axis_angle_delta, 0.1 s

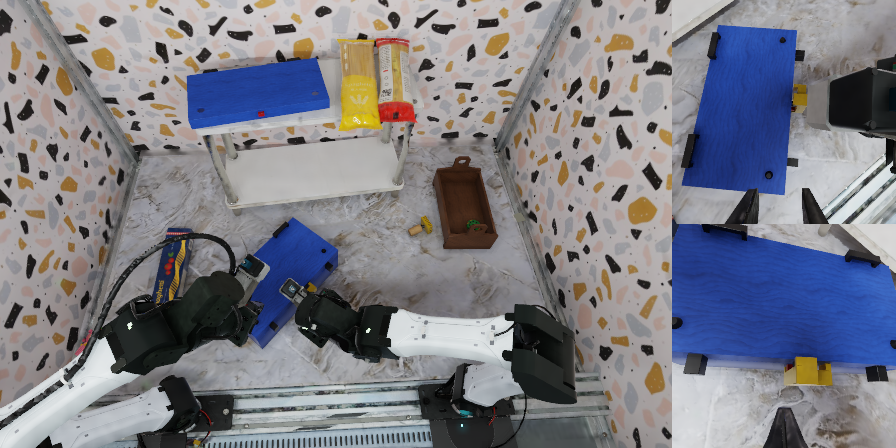R 186 31 129, 57 44 -69, 73 -65 19, 0. L 159 131 227, 51 -39 -77, -60 -80 1, 29. Camera -121 -12 949, 53 -3 -85, -5 -100 0

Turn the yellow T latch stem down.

right position: 0.2 0.9 -0.1; rotation: -0.76 -0.61 -0.21 2.6
left position: 0.0 0.0 0.0; rotation: -0.84 -0.04 0.54 0.1; gripper: 3.0
